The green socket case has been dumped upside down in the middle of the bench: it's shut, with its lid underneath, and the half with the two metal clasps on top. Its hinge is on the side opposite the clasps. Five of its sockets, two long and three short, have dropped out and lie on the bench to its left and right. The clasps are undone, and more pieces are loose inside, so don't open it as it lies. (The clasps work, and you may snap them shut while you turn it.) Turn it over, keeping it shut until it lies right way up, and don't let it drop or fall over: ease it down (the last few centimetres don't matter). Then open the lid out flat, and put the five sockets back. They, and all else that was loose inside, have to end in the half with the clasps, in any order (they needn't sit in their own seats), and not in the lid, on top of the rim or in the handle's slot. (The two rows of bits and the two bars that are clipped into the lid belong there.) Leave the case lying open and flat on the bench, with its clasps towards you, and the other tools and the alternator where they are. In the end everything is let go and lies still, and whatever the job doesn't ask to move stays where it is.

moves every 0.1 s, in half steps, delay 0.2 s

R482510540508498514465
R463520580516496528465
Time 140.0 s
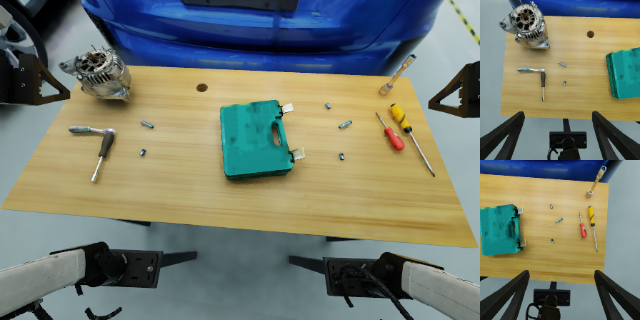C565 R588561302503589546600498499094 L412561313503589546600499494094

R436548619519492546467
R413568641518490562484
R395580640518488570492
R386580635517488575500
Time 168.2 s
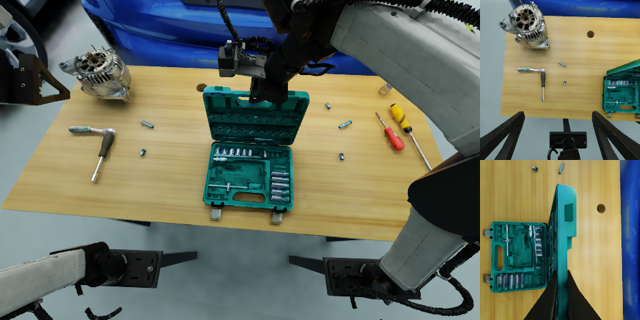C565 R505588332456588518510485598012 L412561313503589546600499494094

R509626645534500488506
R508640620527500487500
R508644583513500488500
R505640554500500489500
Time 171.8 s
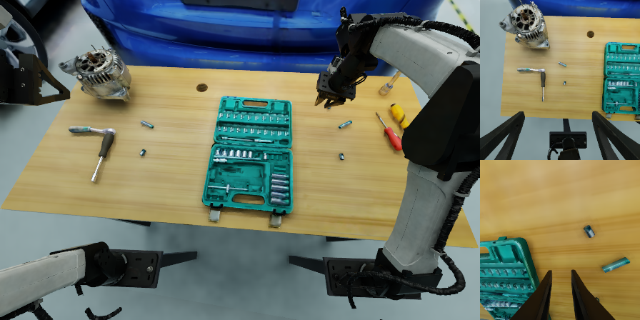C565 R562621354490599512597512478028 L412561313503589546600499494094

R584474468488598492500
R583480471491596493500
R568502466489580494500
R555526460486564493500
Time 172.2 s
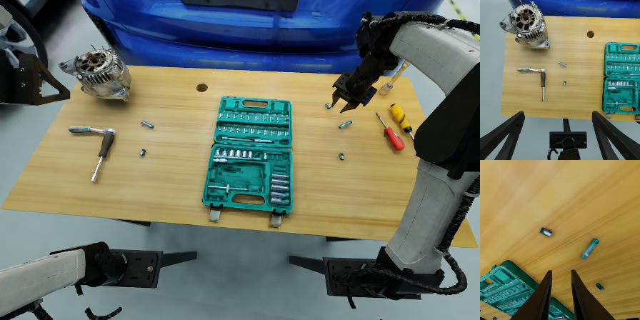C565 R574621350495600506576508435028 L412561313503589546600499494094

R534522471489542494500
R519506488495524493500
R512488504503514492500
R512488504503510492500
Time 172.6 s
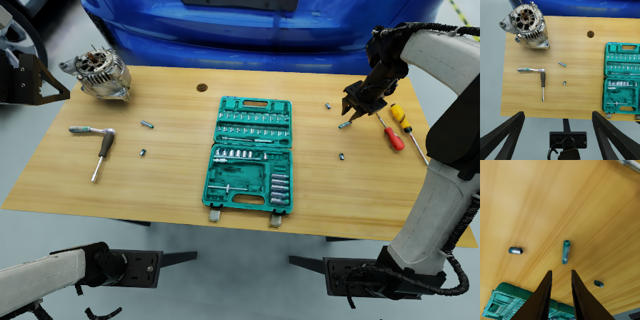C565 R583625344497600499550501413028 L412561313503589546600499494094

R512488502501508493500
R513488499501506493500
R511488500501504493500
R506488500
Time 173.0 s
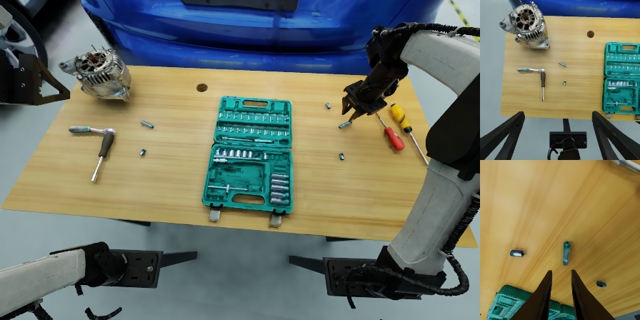C565 R583625344497600500547501412028 L412561313503589546600499494094

R504488500
R502492499
R500496500
hold
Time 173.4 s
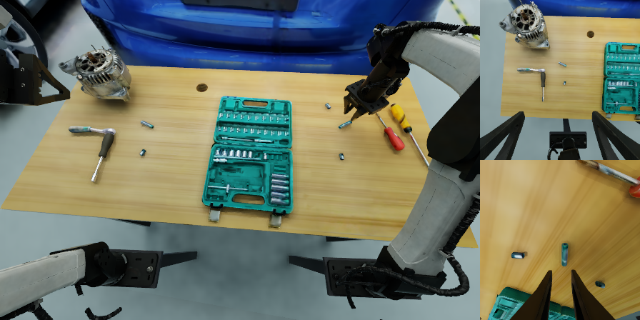C565 R584624344500600501546501411028 L412561313503589546600499494094

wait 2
R502518504503500501500
R505540507504500500500
R506554504
R506560500
R506552504503500501500
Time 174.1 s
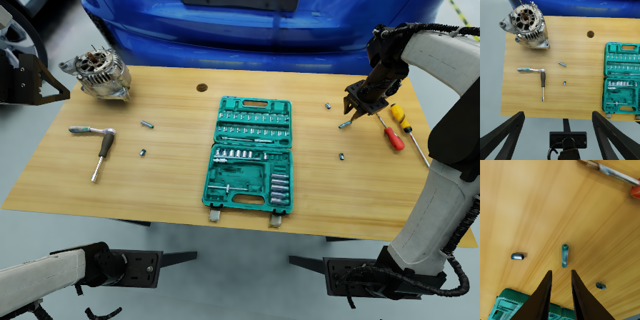C565 R584626344501600501545501411028 L412561313503589546600499494094

R505546507
R503542507
R502548499
R501548491496498502500
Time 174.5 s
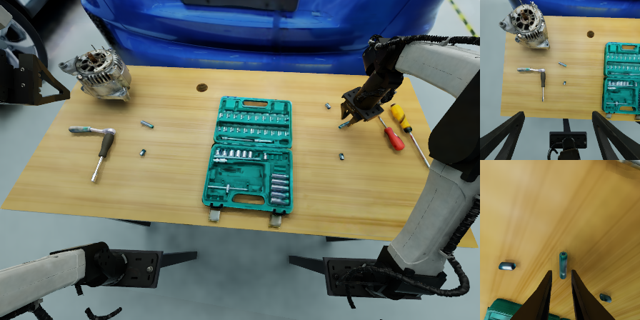C565 R585631344501600502545502411028 L412561313503589546600499494094

R500546489
R501538491
R501534493
R501528497
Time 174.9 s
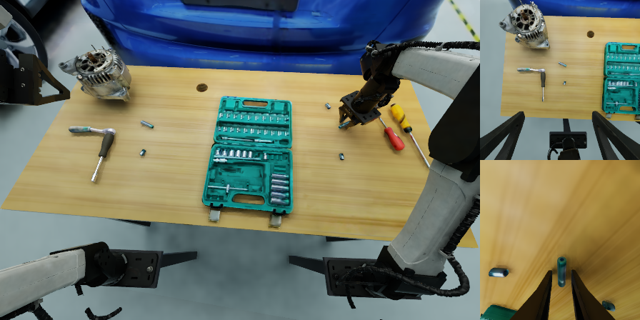C565 R585634343501600502545501411028 L412561313503589546600499494094

R503528497
R501522497496498502481
R501514497496498502481
R500510500496498502490
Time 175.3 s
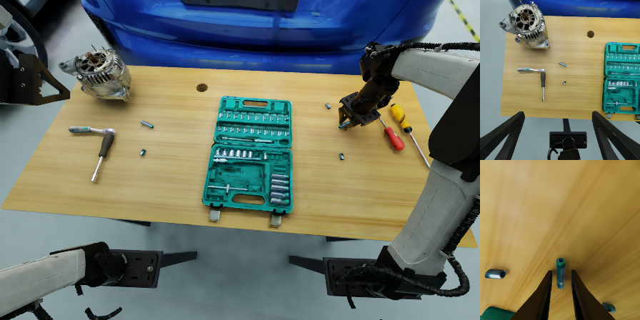C565 R585635343501600502545501411023 L412561313503589546600499494094

R498508501
R497504499494498502489
R498498496494498502489
R491466493493490503490
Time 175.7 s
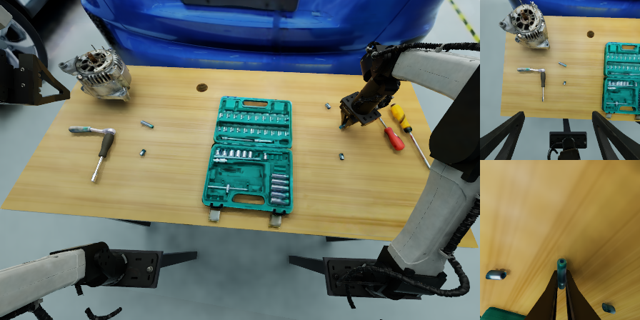C565 R585635343501600502545501411011 L412561313503589546600499494094

R483436490493484503490
R448406482494460502490
R413392473494436502490
R379398463496416502490
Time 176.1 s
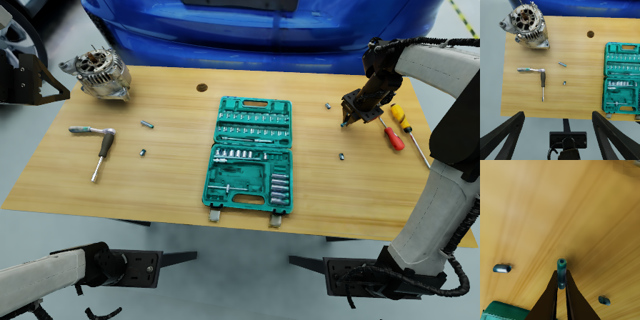C565 R585632343501600501546501411011 L412561313503589546600499494094

R364408462503404501490
R368434452502402499490
R379458446500402500490
R386480432495402498490 L496518532494476491460
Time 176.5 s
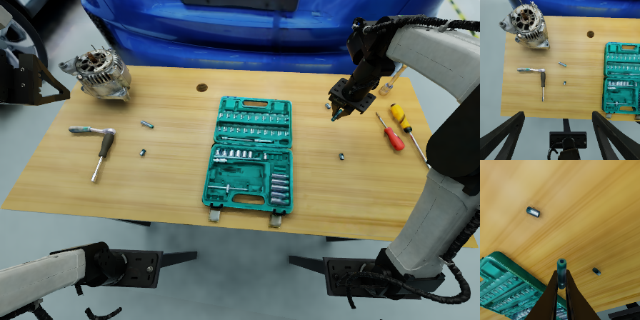C565 R571619341501600502573501431011 L412561313503589546600499494094

R392492430495402498490 L491538562491450484460
R394494424497402497490 L492572598482426477460
R395492426500402500490 L496594623479410476476
R393494427503402501490 L502612627481400480487
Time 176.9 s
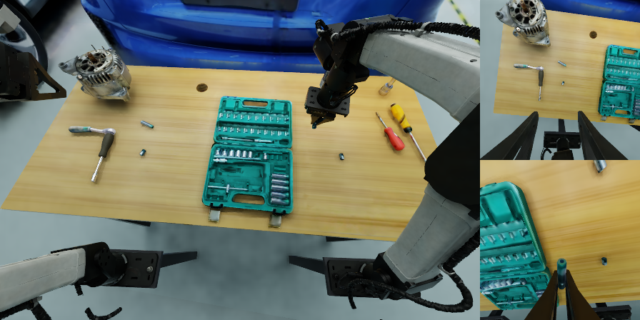C565 R552615332500600503596500473011 L412563315504590543600495501055

R392496430505402502490 L505622623483396485500
R389504424505402502490 L510630610488396492500
R386510421505402502490 L512638603490398497500
R383516414503406503490 L516646588494404502500
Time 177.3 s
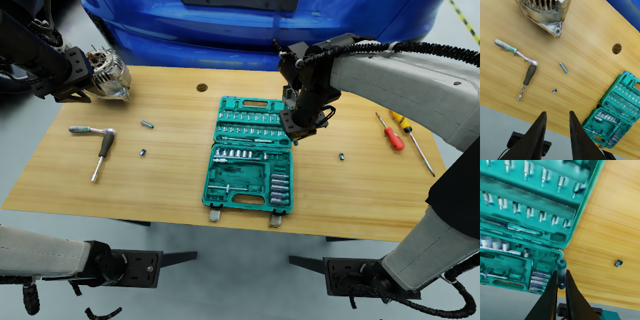C565 R536615319501600501598499521011 L414584332500597526590489542032

R380520411503408503490 L516654578496412506500
R396518419502426504490 L509636548495434509500
R414516431501442502490 L502622521490452508500
R449510460501466502490 L494578502493470509500
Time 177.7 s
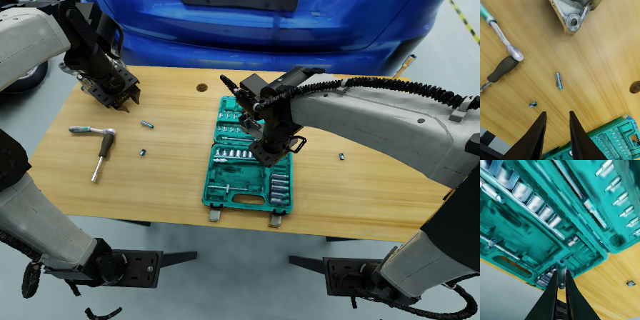C565 R515619302501600501573499568011 L419611346492599513561494579032

R475508482499482503490 L492544497495482509500
R491508495498492501490 L491522495497488508500
R497508497498494501490 L493518492495492509500
R497508497 L492518490495494509500
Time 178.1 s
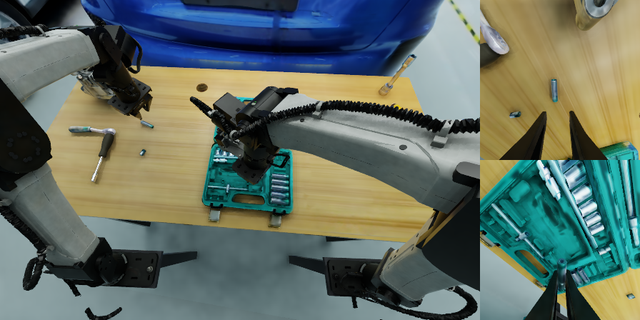C565 R507620296500600502560499580011 L420622348490599510549496587032

R497508497 L493518488493496509500
R497506497 L493518488492498507500
R497506497 L495518489493498505500
R498506496 L496512491
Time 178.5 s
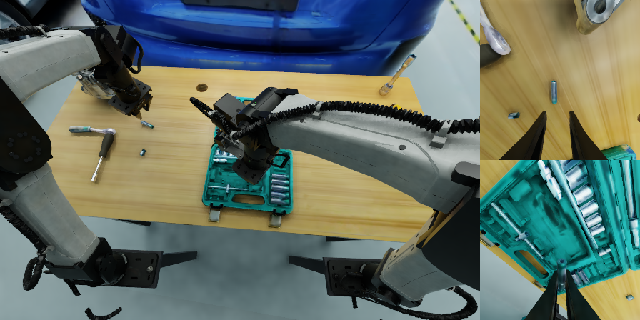C565 R507620296499600502559499581011 L419622349487599511547496588032

R498506496 L498506494
R499506498
R499504498
R499504498
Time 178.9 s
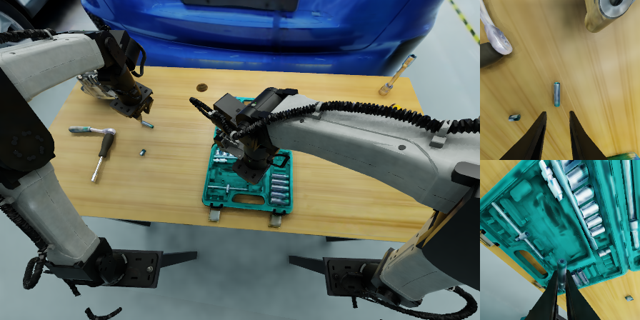C565 R507620296499600502558499581011 L418624348485599509546499589032

R499504498
R499504498
hold
hold
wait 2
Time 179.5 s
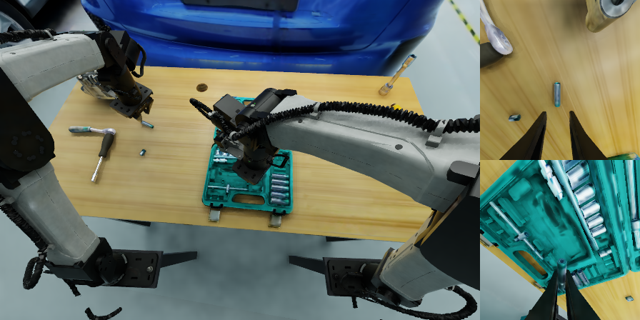C565 R507621296500600502558499581011 L418624348485599509546499589032

hold
R495518504501500502490 L496516506502502499500
R490536506503500503490 L490536513506502500500
R491552506 L487546512
R494558502 L487548510502502499500
R494546502501500502490 L487540512
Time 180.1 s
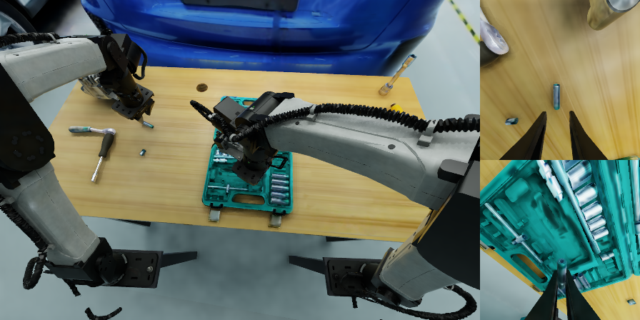C565 R507624296500600502558499581011 L418627347485598510546498589032

R494532502 L486534512
R493520503 L485530506
R496514502 L486528503
R497508499500500500516 L488526496497500499500
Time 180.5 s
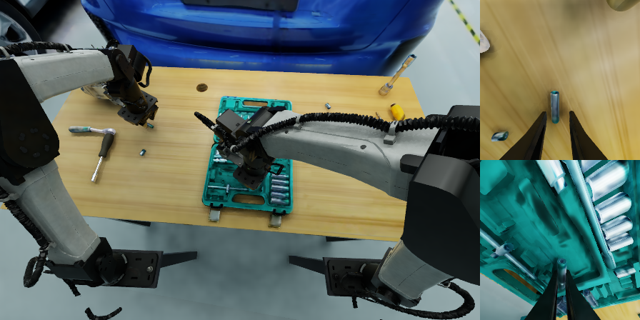C565 R507632296500600501558499581011 L418633348485598510547498588032

R499506498500500500516 L489526494
R500496496499500498513 L489520494
R500490489 L489520494
R508456493495502498507 L488512496497500499476
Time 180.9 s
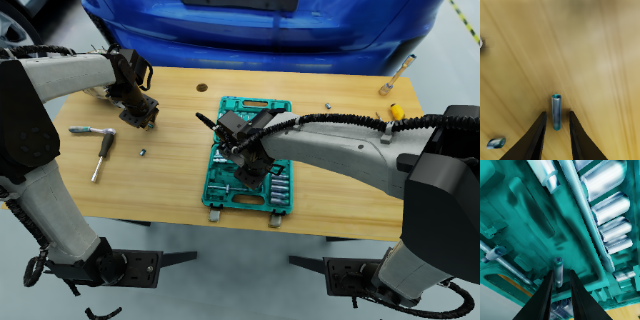C565 R508633297500600503558497581025 L418635347485598509547498588032

R515424494492504497507 L488506496496500500476
R546390518493518499500 L490504502497500499488
R500500500500500500500 L500500500500500500500
R500500500500500500500 L500500500
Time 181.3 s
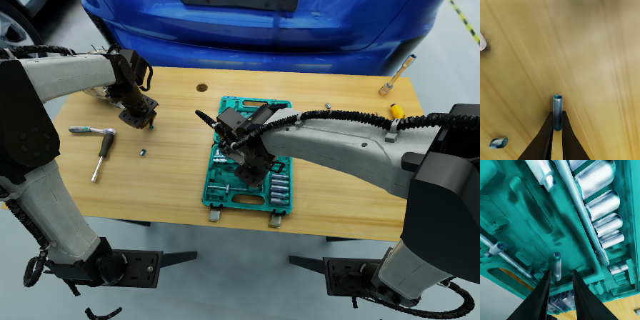C565 R508631297502600502559497581031 L418635347484598509547500588011

R491510489
R488494496 L498500501500500500505
R493490503
R494490502
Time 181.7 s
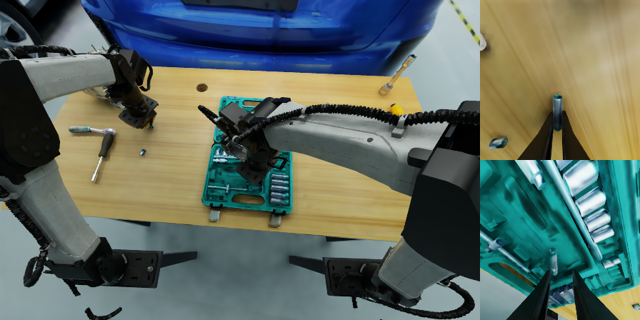C565 R510629298503600500560498580031 L418635347484598509547500588011

R494490502
R493490503
R494490502
R494490502
R496494500
R499496498
R501496497
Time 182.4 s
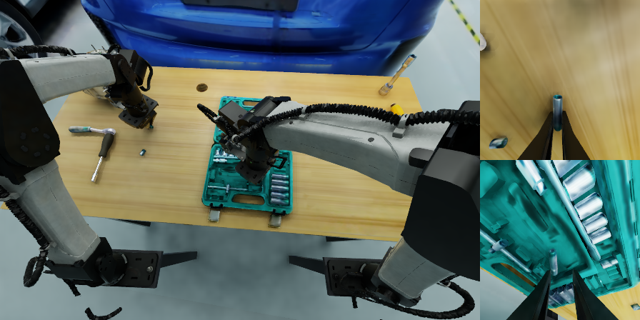C565 R509628298502600501560498580031 L418635347484598509547500588011

R513462501499504498500 L500500500500500500490
R525428503497506497500
R561406529499520498500 L510462494497510499490
R596398550500534500500 L519424488493520499490
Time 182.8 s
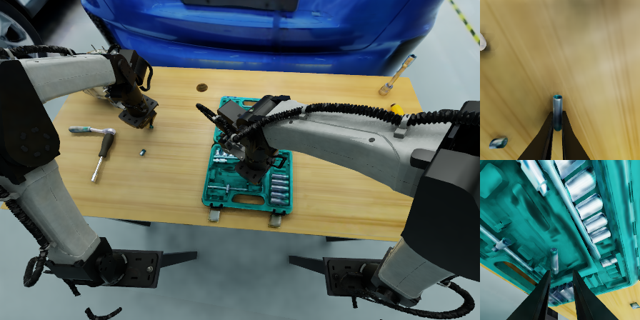C565 R509626298503600500560498580031 L418635347484598509547500588011

R638416565503548501500 L551394477494548496490
R655436569503554503500 L585372470498576494490
R633464545503546503500 L609380460500594494490
R607482525503536501500 L618394456503602490490
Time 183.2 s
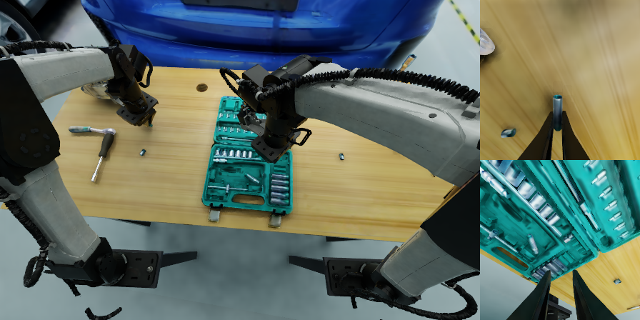C565 R519615306502600500571498571031 L419632346484599507552502585011

R589494511500530500500 L611424449501604491490
R583496507500528500500 L604450438499604492490
R587498508503530501500 L601466429498604494490
R593500506503534501500 L602470433501606493490
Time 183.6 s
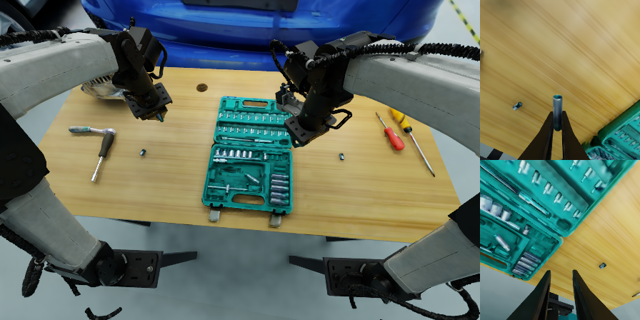C565 R538611314501600501585498553031 L436618343490598515585500552011

R591500506505534502500 L603470435505606491490
R586500510508532503500 L602470437508606488490
R584508509510532503500 L601472435510606487490
R583514507510532503500 L605476434512606487490
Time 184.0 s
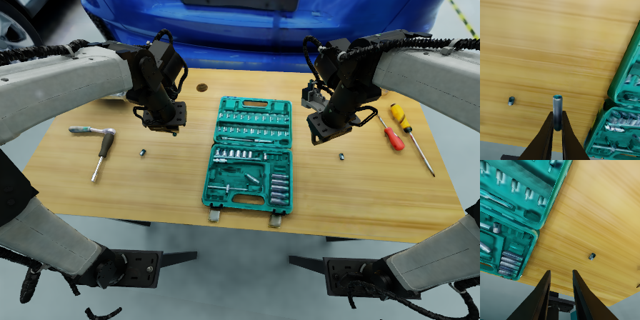C565 R554612316502600499593498537031 L451618329497599512600504498011

R579520504510532503500 L607480429511606485490
R579522504510532503500 L610484425511604485490
R560524504512526502500 L613492417510602483490
R541526505512520502500 L617498411508600484490
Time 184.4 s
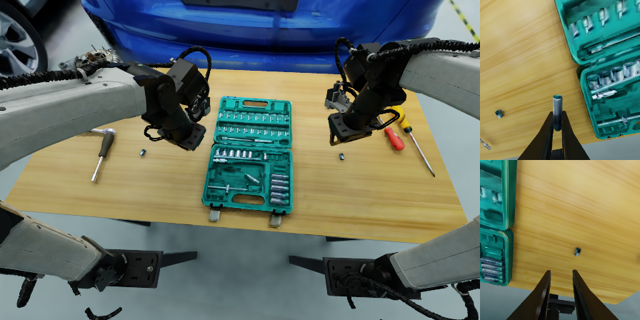C565 R567616316502600498597498522031 L465620317503599511586503449011

R528528499509514501500 L606498416507586484490
R524528495507514501500 L594496423505570485490
R520518496507512501500 L563488453502544484490
R517508500507510501500 L538482476500524485490
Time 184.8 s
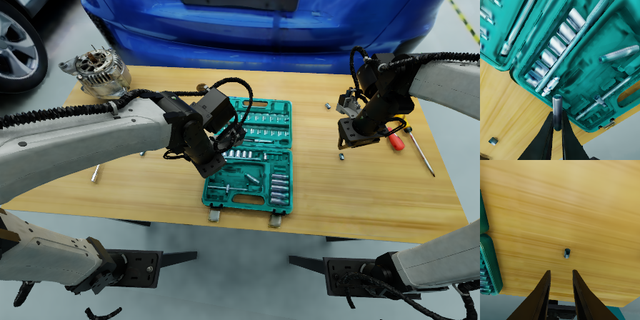C565 R573621315502600498599498515031 L480624302509599508553502415011

R510500504509508501500 L525480492500512485490
R505500502507506501500 L520480496501506487490
R506500500507506501500 L517480495499506487490
R506500500507506501500 L517480493499506487490
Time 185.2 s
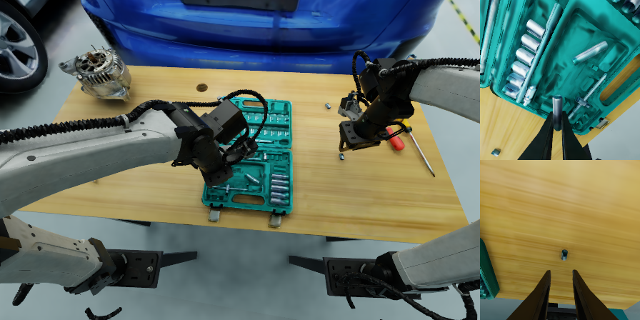C565 R575623314502600498599498513031 L484624298510599507542502409011

R506496500506506500500 L515480494499504487490
R503494503504506500500 L512482497500502489490
R502496504 L508486499501502493490
L504494498
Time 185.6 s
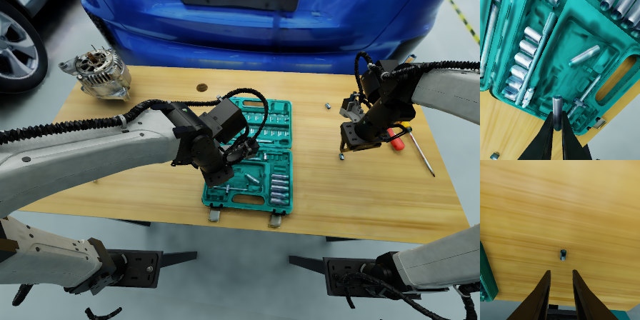C565 R576623314502600500599498511031 L486623298514599506540500408011

hold
hold
hold
R501522502503498501500 L505518507502500499490
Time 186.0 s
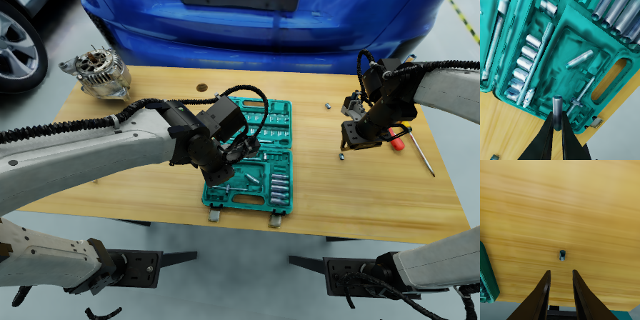C565 R576622314502600501600498509031 L487622297517598507540499408011

R502542506506498500500 L512534513505500496490
R503554501 L510550513
R502552504503498501500 L509560511502500499490
R501542508 L506556509
R501540508 L502554506495498504490
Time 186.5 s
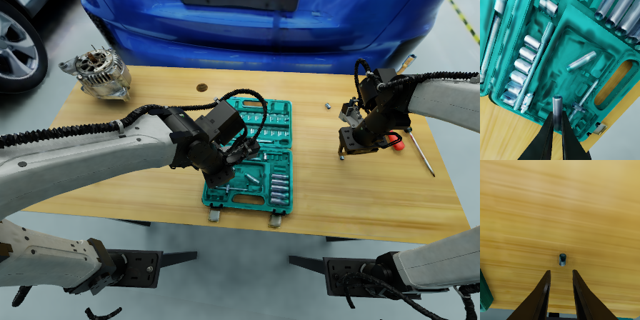C565 R576628313502600502600498509031 L487625298519598509539501408011

R499544503 L498544501496498506490
R500548500494498500500 L498540501496498506490
R498546496492498501500 L495534498496498506515
R499542492492496501500 L495530498494498507515
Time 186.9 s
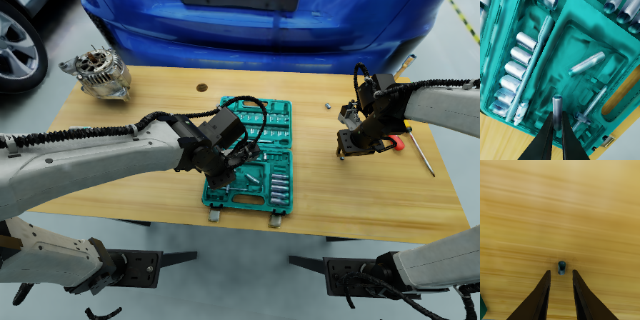C565 R576631314502600505600498508031 L488630299519598509539501408011

R498526490492496501500 L491522495492498507512
R498512490492498501500 L489516494493498509500
R500508494494496500477 L479484496490496513507
R500506494494496500477 L471454499489494515507
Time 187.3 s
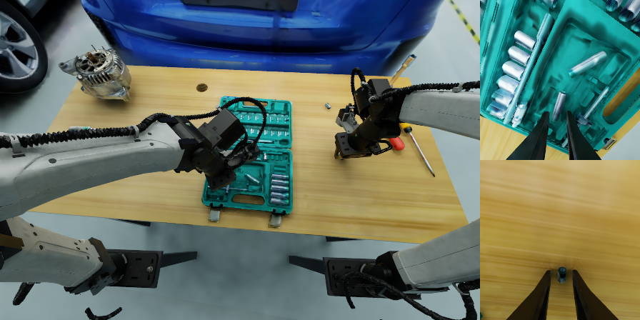C565 R576634314502600504600498508031 L488630298520598509539501408024

R500504494494496500488 L442418528489480515500
R500504494494496500500 L415396556492468512500
R499500492491496499490 L392414563492460512500
R498494490491496499490 L388444554492462512500
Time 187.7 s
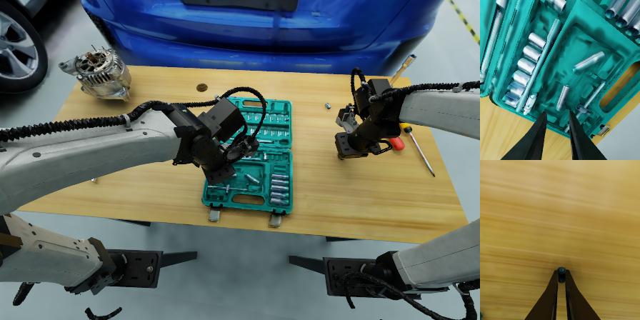C565 R576634314502600504600498508011 L485623302517598508544500410031

R495464487489494500490 L389476536487466516500
R490436485487492501490 L392486531487466516500
R456402492491480499490 L391486534489464515500
R426382493496468500490 L389490534491464515500
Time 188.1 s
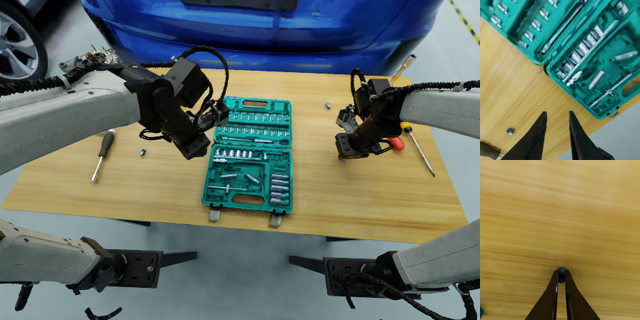C565 R576634313502600502600498508010 L471614312514599509560499420031

R381402488497452499490 L385496530491464515500
R357432478496442500490 L383500526489462515500
R348468465493438499490 L382504522489462515500
R348486460495438498490 L383508519488462513500
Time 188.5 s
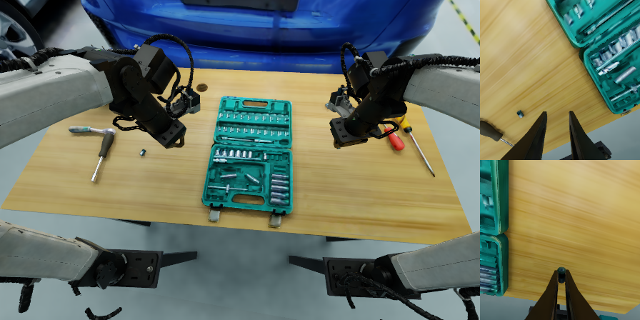C565 R564617315501600505597498524010 L453613319510599508576497435031

R349498458495440498490 L383520515488464513500
R348508456497442497490 L383528511488464513500
R350524455494446496490 L398542505486468514500
R355536451494450496490 L411554499486474512500
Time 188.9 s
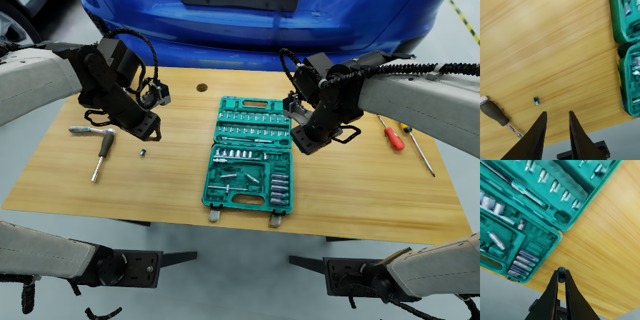C565 R538614309499600506585498553010 L436613323507599508588497453031

R381540457493460494490 L431566489483480511500
R405538463494470496490 L443570482482484509500
R442526485497484497490 L460554486485490510500
R467518498499492498490 L473538492489494509500
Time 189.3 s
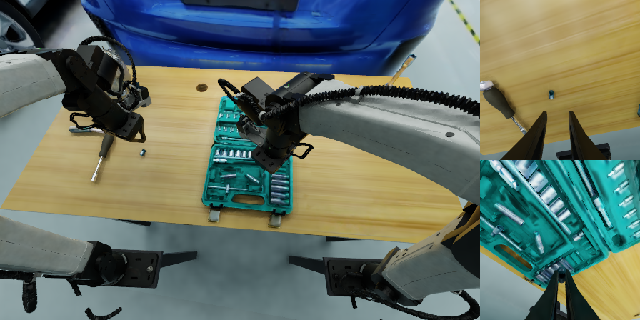C565 R518617301499600503569498572010 L425617323505600506593497464031

R481510506 L481526495491496510500
R486508508 L481524495490496508500
R486508508 L482524492490496508500
R485508506 L481524490489496509500
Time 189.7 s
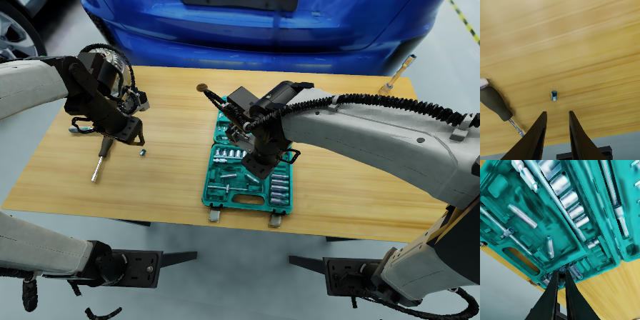C565 R512620298500600502565499576010 L422621322505600504594497467031

R489508505 L484520492490496508500
R494508500 L486514493494498507500
R496504500 L492504497
L497502499
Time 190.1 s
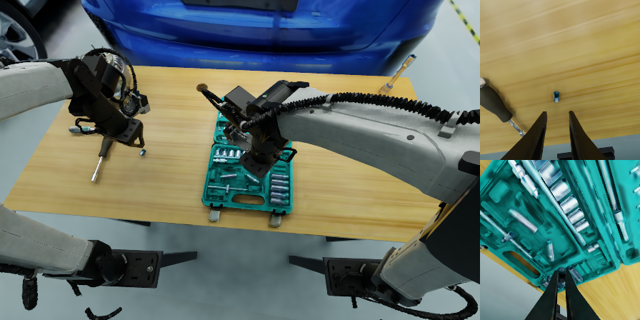C565 R511620300500600502565498576010 L421623322502600501594498467031

L500500500
hold
hold
hold
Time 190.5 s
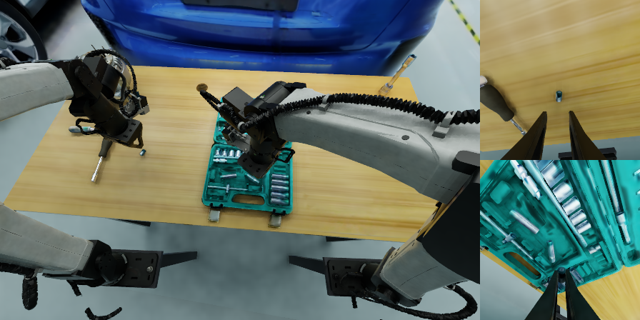C565 R510621299500600502564499577010 L420624322500600500595500468031

R496518506503500501490 L499522503502500499500
R492536512503500503490 L497544508506500498500
R493550514 L495554504
R500560506 L495554504504500498500
R510556498 L499538509
R513546495497500497490 L503530512
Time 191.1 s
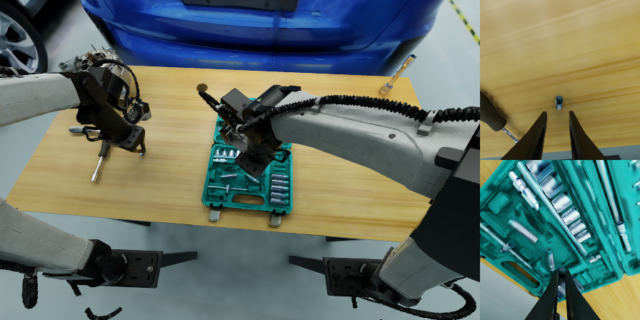C565 R508624302498600504564498577010 L419630320500600500595500469031

R513534495 L502524510504502498500
R513528495 L501524508
R516524491496500495516 L502524504
R517520489495500493516 L503524497497502499500
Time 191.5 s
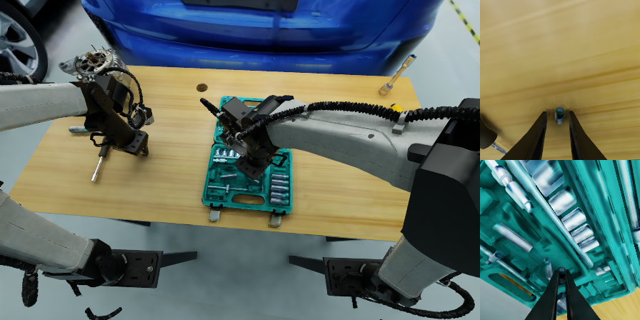C565 R508629302498600504564498577010 L419635321500600501595500469031

R519512488493500494513 L502518495
R521504487493500494500 L502510495
R524474490493500492507 L502508495497502499477
R529448492490502491507 L502506495497502499477
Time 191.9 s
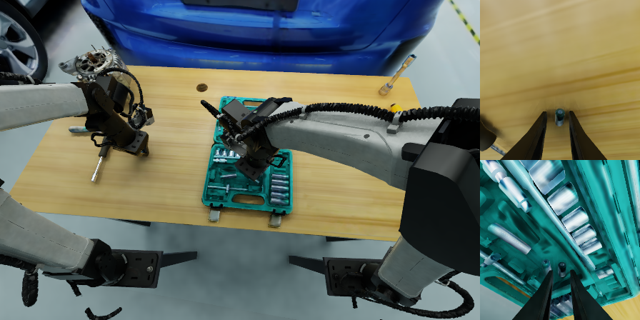C565 R508631302498600504564498577025 L419635321500600501595500469031

R538414530493508494500 L500504496497502499488
R548394560496512500500 L500504496
R571408590498520501500 L502498495497502499489
R587436597496522502500 L501494493496502500489
